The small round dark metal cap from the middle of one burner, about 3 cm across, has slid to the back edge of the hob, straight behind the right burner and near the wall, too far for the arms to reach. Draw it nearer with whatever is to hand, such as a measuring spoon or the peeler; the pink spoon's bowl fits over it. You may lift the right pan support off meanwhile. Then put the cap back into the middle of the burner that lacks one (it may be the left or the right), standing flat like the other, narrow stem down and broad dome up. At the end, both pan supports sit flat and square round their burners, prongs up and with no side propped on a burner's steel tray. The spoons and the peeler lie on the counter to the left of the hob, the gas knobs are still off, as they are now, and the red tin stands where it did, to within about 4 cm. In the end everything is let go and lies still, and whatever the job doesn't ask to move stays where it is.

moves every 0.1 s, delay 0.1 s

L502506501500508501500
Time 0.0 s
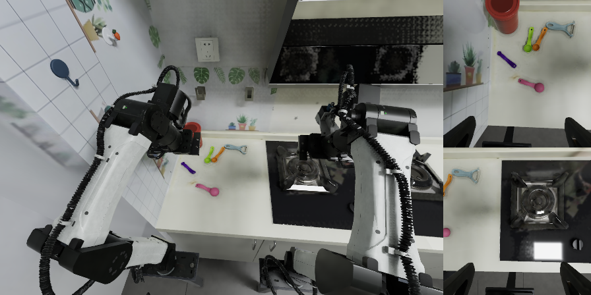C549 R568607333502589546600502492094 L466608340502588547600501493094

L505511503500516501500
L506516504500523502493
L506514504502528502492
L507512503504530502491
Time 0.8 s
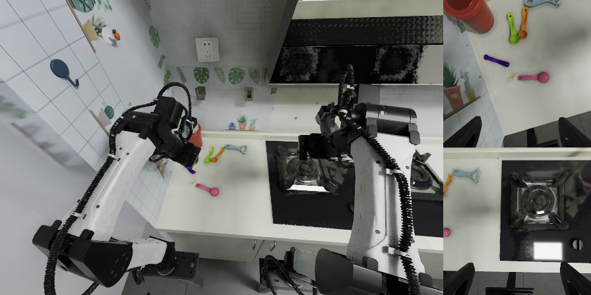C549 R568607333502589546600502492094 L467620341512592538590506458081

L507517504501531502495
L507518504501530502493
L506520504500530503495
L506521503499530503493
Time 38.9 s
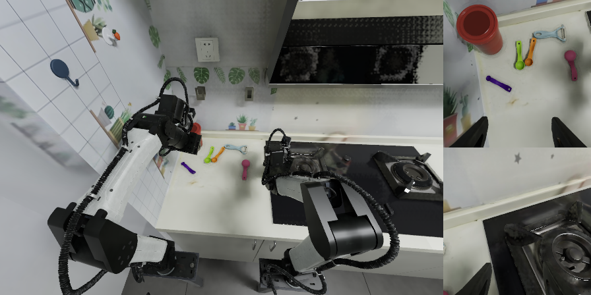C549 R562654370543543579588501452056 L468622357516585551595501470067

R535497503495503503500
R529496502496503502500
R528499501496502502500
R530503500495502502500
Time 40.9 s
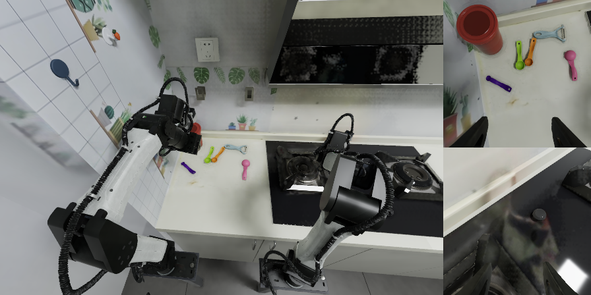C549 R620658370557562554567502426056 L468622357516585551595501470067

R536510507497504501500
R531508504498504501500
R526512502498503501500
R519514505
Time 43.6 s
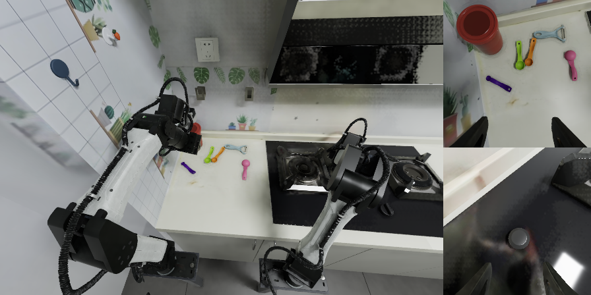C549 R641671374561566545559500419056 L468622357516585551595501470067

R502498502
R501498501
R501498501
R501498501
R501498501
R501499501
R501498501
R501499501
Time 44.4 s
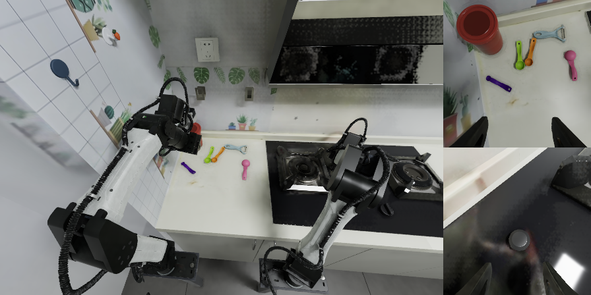C549 R642671375561565545559500419056 L468622357516585551595501470067

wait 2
R509505506
R517510511
R520513512
R517514510
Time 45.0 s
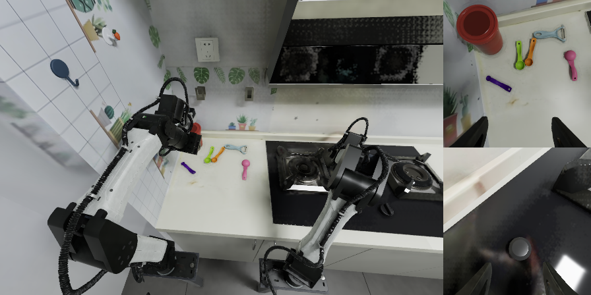C549 R645672377561564545559501419056 L468622357516585551595501470067

R512511509
R510510509
R506507506
R503504503
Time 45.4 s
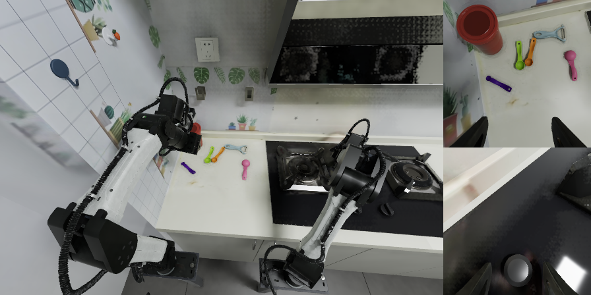C549 R650676380561565545559501419056 L468622357516585551595501470067

R501502501500499500460
R500499501501499499460
R500500501501500499463
R500500500500500500471
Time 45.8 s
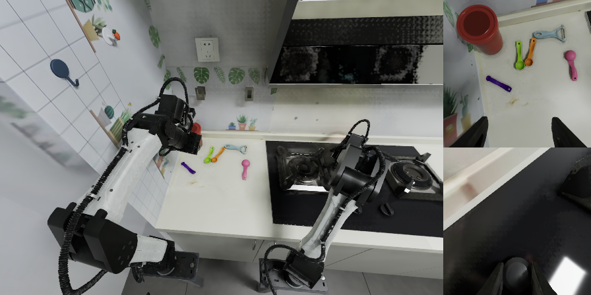C549 R650677380561564546559501420030 L468622357516585551595501470067

R500501500500500500471
R500501500500500500471
R491484487497500502490
R482467474495501503490
R477448467495501503490
R475430466496501502490
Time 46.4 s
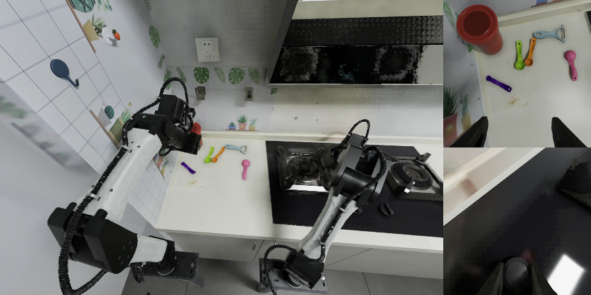C549 R648676377560567544560500420030 L468622357516585551595501470067

R485420469500500500490
R491425467500500500490
R509443459500501500490
R525455454500502500490
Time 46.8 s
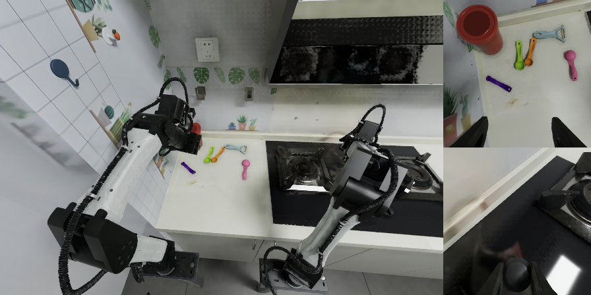C549 R646652371561565546559501419030 L468622357516585551595501470067

R533474459500503499490
R532485467
R527491477501500499490
R516491488
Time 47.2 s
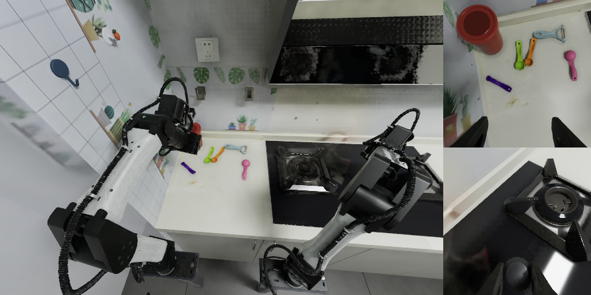C549 R659649356564565540553500415030 L468622357516585551595501470067

R518492489
R522496485501498498490
R529498479501499498490
R535501475500501498490
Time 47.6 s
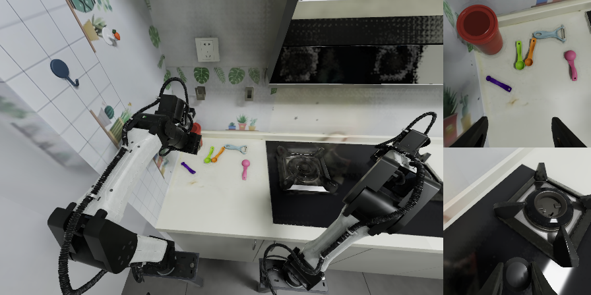C549 R664648352564565542554500416030 L468622357516585551595501470067

R536501478
R534501483501500498490
R532509491500499500490
R531516498499500502490
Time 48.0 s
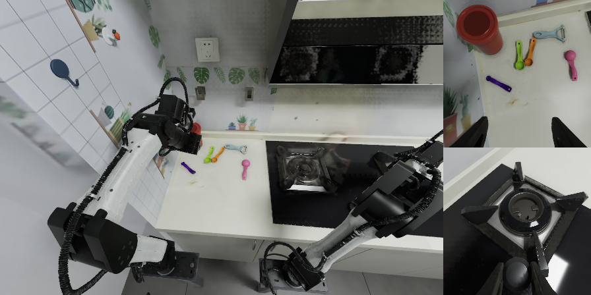C549 R678651341566565538550499414030 L468622357516585551595501470067

R529522503498500504490
R526525510498499505490
R525525514498499505490
R523523515498499504490
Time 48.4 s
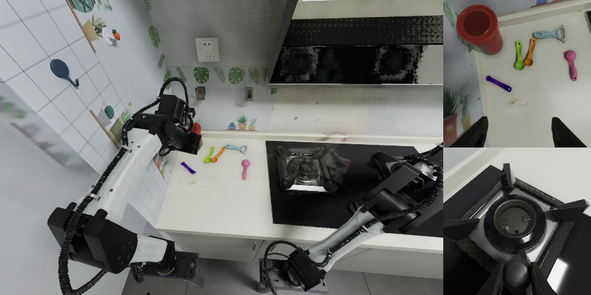C549 R690657342566566537549499413030 L468622357516585551595501470067

R512516510498499504490
R508514508499499504490
R508511507499499503490
R510511509
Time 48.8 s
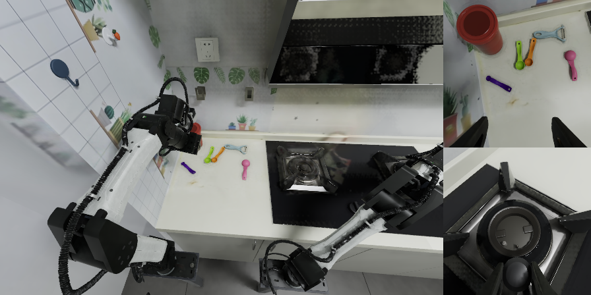C549 R697662346565567537549499413030 L468622357516585551595501470067

R508513507
R502512504499499503490
R501508503
R501505503500499502490
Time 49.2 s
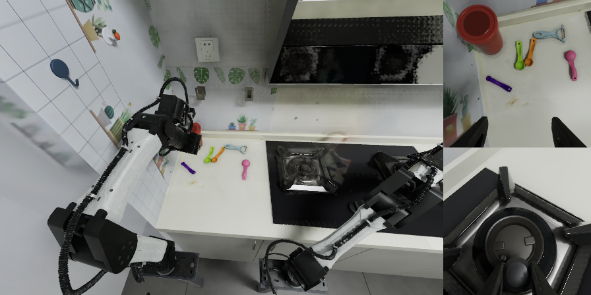C549 R701664348566566537549500413030 L468622357516585551595501470067

R504502505500499500490
R503504505
R504504505500499500490
R504504504
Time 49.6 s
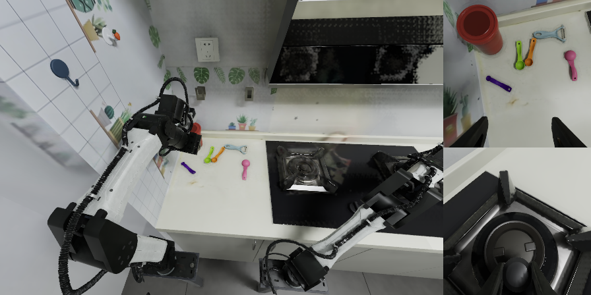C549 R703664350566565538550500413030 L468622357516585551595501470067

R501504503
R499504502
R496504500
R496505500
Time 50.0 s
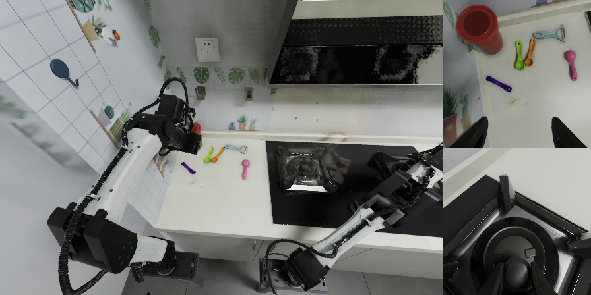C549 R704664351567563538550499413030 L468622357516585551595501470067

R496505500
R496505500
R496505500
R496505500
R496505500
R496504500
R497503501
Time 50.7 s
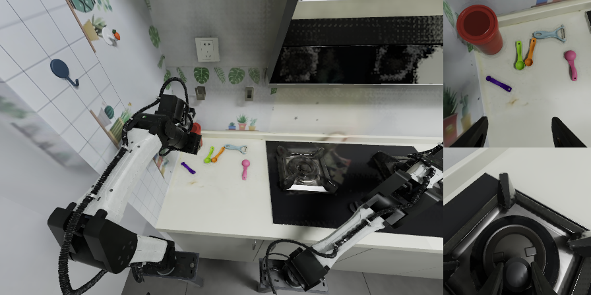C549 R704665351567564538550499413030 L468622357516585551595501470067

R498502501
R498501501
R498501501
R498501501
R499501501
hold
R499501501
R498501501
R498501501
R499501501
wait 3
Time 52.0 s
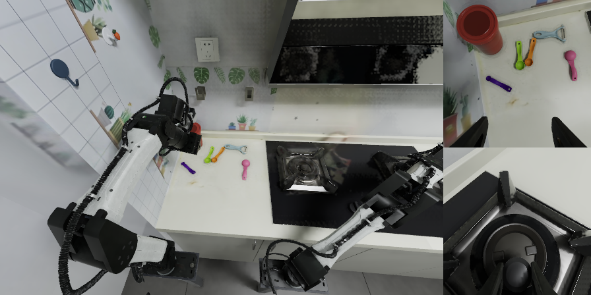C549 R704665351566565538550500413030 L468622357516585551595501470067

hold
R502504503501500500490
R506506505
R506509505
R504511504
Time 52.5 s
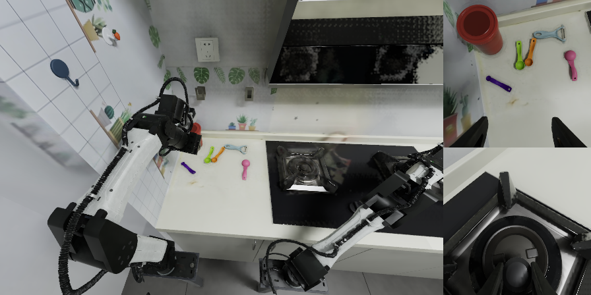C549 R705666351566565538550500414030 L468622357516585551595501470067

R501511502499500502490
R501507502
R502504502
R503505503
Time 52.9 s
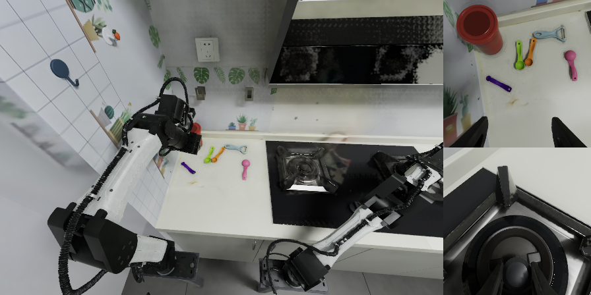C549 R706670352566565538550500414030 L468622357516585551595501470067

R504506504501500500490
R502507502
R499506501
R499505500
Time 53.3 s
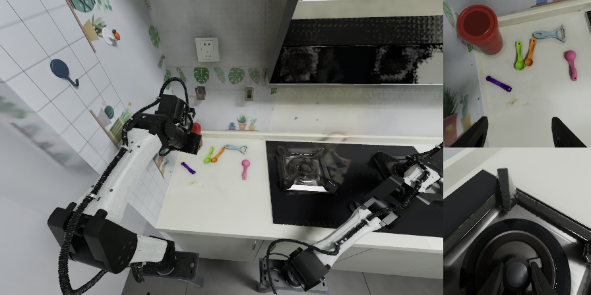C549 R708670353566564538550500414030 L468622357516585551595501470067

R499504500
R499504500
R499505500
R499504500
R499504500
R499504500
R499505500
R499505500
R499504500
R499504500
R499505500
R499504500
R499504500
R499504500
R499504500
R499504500
R499504500
R499504500
R499504500
R499504500
R499504500
R499504500
R499507500
R499509500
R499509500
R498509499
R498509498498500502514
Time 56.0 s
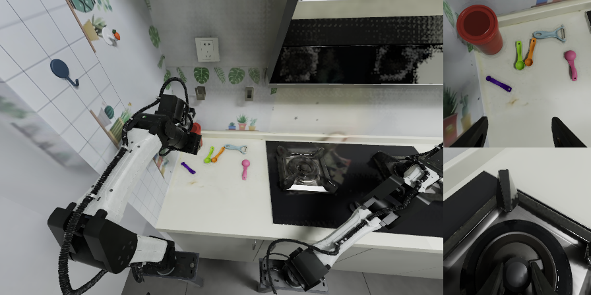C549 R708670353567563539551500414030 L468622357516585551595501470067

R497509498498500502513
R497509498498500503511
R497507498498500502500
R497505498
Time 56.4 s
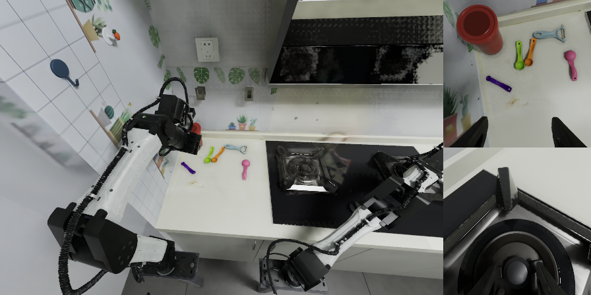C549 R708671353566563539551500414042 L468622357516585551595501470067

R497505498
R499481499501500499500
R500457499503500495500
R500435499505500491500
R499413499507500487500
R501413499507501487512
R504418501507501486512
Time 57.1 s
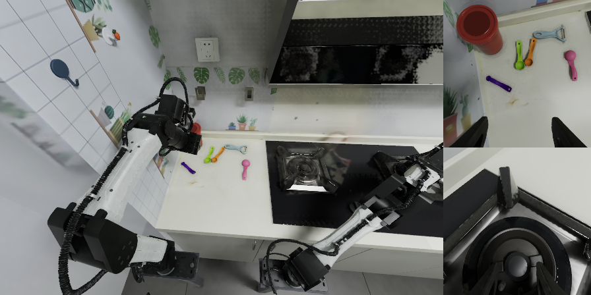C549 R707668353566564540551501414044 L468622357516585551595501470067

R490418493507501487507
R474418484507501488500
R477424485506501489512
R494421495508501486511
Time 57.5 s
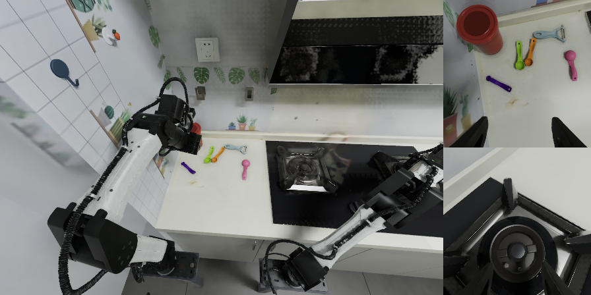C549 R701660349567563540551501414056 L468622357516585551595501470067

R495430496507501487506
R484450489504501493500
R476456485502501496500
R480451487503501494500
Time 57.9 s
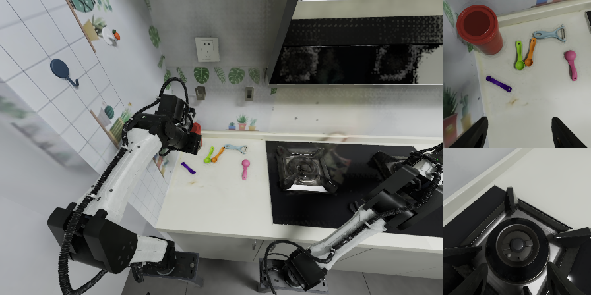C549 R698653348569559541551500414064 L468622357516585551595501470067

R486447491504501493500
R491455494504501493505
R495464496503501494505
R495471496502501495500
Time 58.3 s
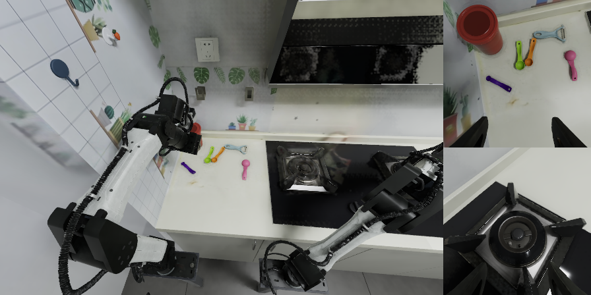C549 R692650344568561541551500414068 L468622357516585551595501470067

R496472496502501495500
R496472496502501495500
R496471496503501495500
R497470497503501495500
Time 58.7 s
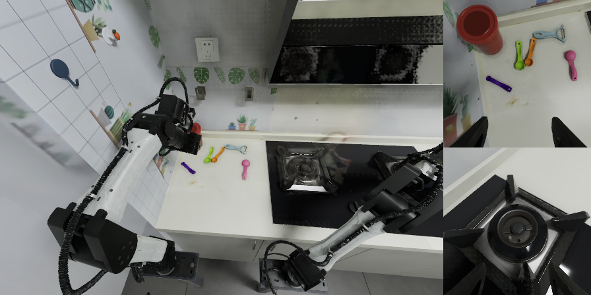C549 R691653344566563540551501414069 L468622357516585551595501470067

R498466498503501494500
R500462498504501493500
R500461498504501493500
R500462498504501493500
R500461499504501493500
R500461499504501493500
R500461499504501493500
R500461499504501493500
R500460499504501493500
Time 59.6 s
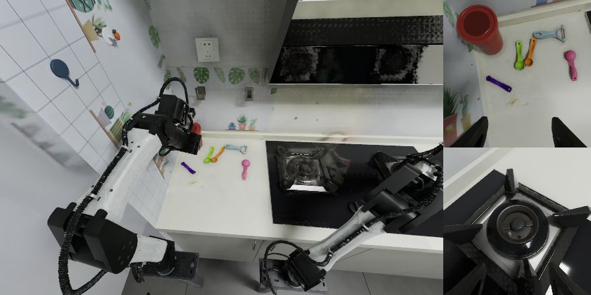C549 R690655343565565539551501414069 L468622357516585551595501470067

R500463499504501493500
R501470499503501494500
R501481499502501496500
R500487498
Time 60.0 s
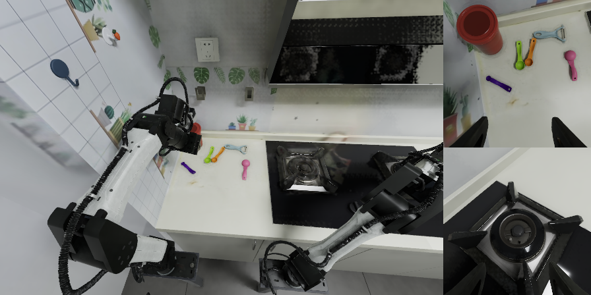C549 R690648343568561541551500414069 L468622357516585551595501470067

R500487499
R500487499
R500487499
R500487498
R501487498
R501487498
R500486499501501497500
R500486499501501497500
R501486499501501497500
R501486498501501497500
R501486498501501497500
R501486499501501497500
R501486499501501497500
R501486499501501497500
R501486499501501497500
R501486499501501497500
R501486498501501497500
R501487499
R501490499
